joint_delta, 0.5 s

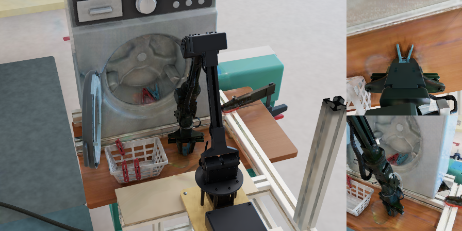R joints -2 27 41 -4 15 14, 263 -10 15, 9 -2 -100, -21 -98 0, 17. Camera -645 296 915, 74 -22 -63, -29 -96 0

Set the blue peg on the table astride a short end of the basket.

R507429432528749468493
